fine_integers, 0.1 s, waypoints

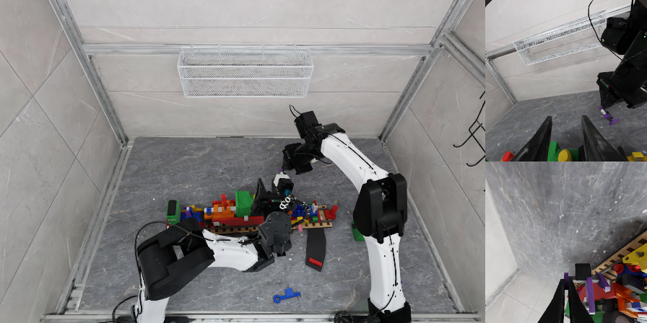R 477 -93 136, 22 38 -90, -87 -33 -36, 6. L 337 -11 240, 99 12 4, 13 -96 -25, 40. Camera -120 65 888, 64 -1 -77, 0 -100 1
47656,-9342,13564,-22523,14634,278,574,33686,-1121,24023,-20072,1270,-20522,3959

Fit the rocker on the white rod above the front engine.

44650,-5529,18232,-20174,14579,4446,0,33686,-1121,24022,-20164,1258,-20602,4038
